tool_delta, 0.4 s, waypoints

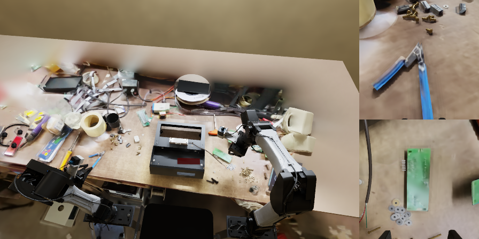R 265 855 389, -22 97 12, 51 1 86, 50. L -423 941 322, 43 53 73, 86 1 -51, 26. Camera 971, 2 84 54, 100 -2 0

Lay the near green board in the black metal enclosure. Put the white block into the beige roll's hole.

R500500500500500500501 L580516483502484497501
